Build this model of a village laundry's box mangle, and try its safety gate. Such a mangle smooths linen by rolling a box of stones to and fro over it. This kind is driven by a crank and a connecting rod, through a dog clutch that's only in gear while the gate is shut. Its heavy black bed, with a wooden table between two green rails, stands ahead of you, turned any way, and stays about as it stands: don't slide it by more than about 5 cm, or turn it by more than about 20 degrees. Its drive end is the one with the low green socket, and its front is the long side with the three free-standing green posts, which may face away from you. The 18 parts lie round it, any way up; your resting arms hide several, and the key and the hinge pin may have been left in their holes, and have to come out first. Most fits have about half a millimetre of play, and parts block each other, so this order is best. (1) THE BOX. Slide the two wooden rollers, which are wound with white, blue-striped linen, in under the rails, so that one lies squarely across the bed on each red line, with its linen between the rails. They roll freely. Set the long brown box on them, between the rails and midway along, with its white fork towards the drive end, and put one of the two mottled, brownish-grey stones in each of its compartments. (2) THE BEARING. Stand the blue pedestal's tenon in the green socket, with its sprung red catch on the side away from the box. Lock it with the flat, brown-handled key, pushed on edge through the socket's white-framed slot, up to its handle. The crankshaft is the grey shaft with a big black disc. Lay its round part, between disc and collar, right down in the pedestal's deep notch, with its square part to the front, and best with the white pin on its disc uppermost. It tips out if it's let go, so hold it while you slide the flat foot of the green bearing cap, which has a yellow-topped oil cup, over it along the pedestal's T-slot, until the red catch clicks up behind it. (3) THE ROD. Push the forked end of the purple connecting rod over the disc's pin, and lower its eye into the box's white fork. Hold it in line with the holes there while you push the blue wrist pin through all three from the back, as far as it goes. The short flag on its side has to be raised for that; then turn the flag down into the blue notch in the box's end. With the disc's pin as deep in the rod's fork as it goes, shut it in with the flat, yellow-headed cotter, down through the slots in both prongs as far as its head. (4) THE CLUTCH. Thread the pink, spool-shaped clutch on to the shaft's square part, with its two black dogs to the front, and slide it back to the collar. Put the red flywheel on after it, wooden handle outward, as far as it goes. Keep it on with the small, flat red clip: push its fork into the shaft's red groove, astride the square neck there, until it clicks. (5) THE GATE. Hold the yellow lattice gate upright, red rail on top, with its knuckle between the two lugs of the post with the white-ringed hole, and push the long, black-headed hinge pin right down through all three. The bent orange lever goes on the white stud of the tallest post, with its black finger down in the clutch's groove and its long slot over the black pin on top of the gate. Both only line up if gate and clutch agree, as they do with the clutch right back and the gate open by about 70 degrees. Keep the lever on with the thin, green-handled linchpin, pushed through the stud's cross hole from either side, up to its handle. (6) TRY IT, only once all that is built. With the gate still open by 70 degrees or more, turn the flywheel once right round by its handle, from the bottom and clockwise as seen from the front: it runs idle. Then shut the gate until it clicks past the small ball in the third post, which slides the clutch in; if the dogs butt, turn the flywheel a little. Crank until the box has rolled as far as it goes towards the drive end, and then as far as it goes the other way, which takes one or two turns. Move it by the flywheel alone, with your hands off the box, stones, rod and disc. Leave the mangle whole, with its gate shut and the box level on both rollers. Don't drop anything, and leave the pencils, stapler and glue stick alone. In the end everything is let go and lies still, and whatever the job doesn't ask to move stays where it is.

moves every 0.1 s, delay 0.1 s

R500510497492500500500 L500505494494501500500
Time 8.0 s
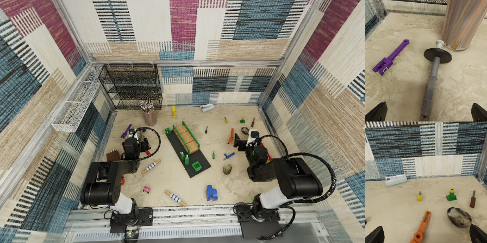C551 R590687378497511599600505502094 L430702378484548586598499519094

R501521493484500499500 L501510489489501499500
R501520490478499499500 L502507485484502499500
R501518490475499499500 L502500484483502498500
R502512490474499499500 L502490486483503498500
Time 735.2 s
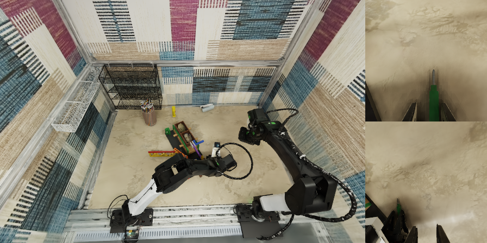C551 R581677363493592538594519473022 L547720358507570571599500490028

L506500505
L505500504
L505500504
L505500504
L504500504
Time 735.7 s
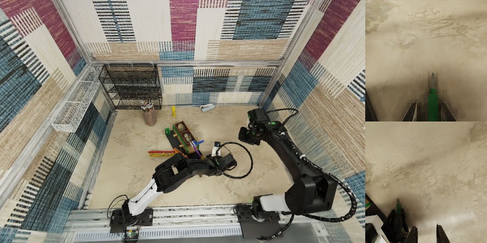C551 R581677363493592538594519473022 L547720358508570571599500489028

L503500502
hold
hold
hold
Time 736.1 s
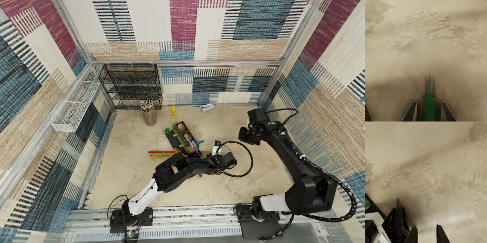C551 R581677363493592538594519473022 L548720359509571570599499488028

hold
L500500500500500500472
L500500500500500500472
L500500500500500500490
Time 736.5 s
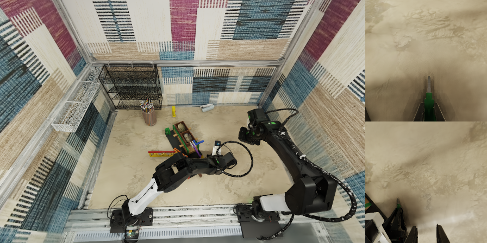C551 R581677363493592538594519473022 L548720359509571570599499488009

L500500500500500500492
L500500500500500500492
L500500500500500500492
L498494497
L496489495499500501492
L494483494
L492476493
L492470493
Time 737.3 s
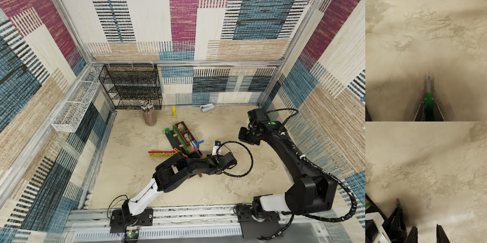C551 R581677363493592538594519473022 L547720359508572569599501488009

L495463494501500498492
L497466496502500497492
L499471497502500496492
L499479497501500497492
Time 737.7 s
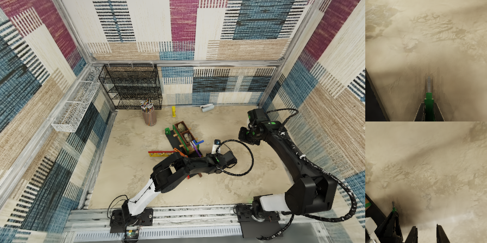C551 R581677363493592538594519473022 L546715358508572569599501488009

L498484497
L498484497
L499484497
L499485497
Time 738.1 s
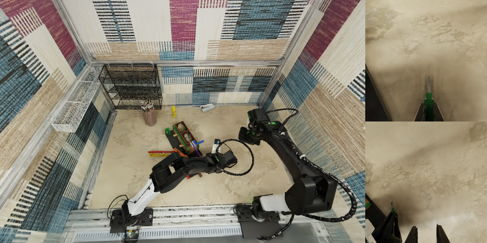C551 R581677363493592538594519473022 L546713358508572569599500488009

L499490497
L499496498
L499503498
L499504499
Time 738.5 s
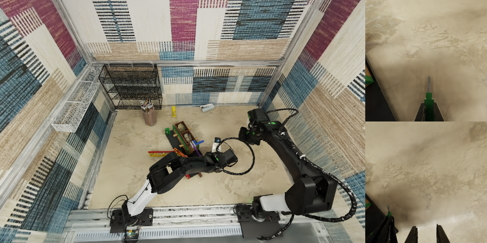C551 R581677363493592538594519473022 L546710358510571570599499488009

L499504499
L500503500
L500503500
L500502500
L500502500
L500502500
L500502500
L500502500
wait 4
L497495495499500503492
L493488489498500505492
L491474487497502506492
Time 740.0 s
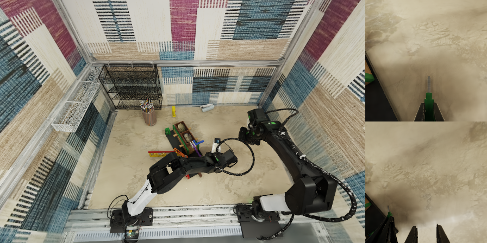C551 R581677363493592538594519473022 L545711356508572568599501488009

L492457489497504504492
L492441496497506501492
L492431501496508499492
L492439503496508499492
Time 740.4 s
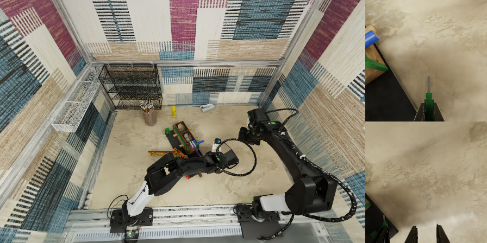C551 R581677363493592538594519473022 L543701352508576565598505483009

L484449505494512501492
L475458507492515502492
L476466505493515502492
R491497503506503499500 L473472504494517501492
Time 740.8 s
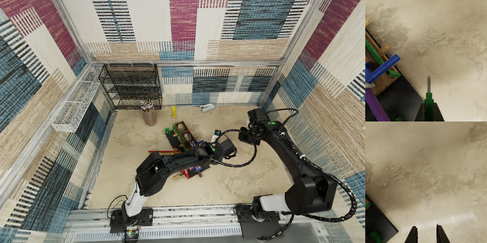C551 R581677363493592538594519473022 L537687355514579560596503474009

R481495507513506499500 L472479500494519501492
R469493507519508501500 L467487498494522500492
R462488507525510502500 L466486500495523498492
R476486509521510503500 L480486500498518496492
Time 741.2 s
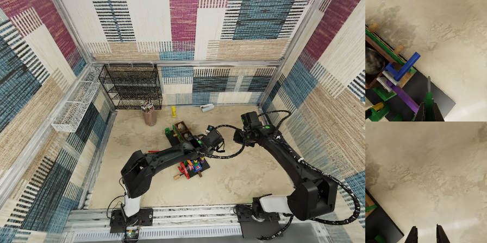C551 R571678362493588547594521473022 L525685355520584550591503459009

R476486508521510505500 L486485498500519495492
R474488507520509507500 L487488497500520494492
R469491502520507507500 L482491495500520495492
R463490500520506510500 L478488496502519493492
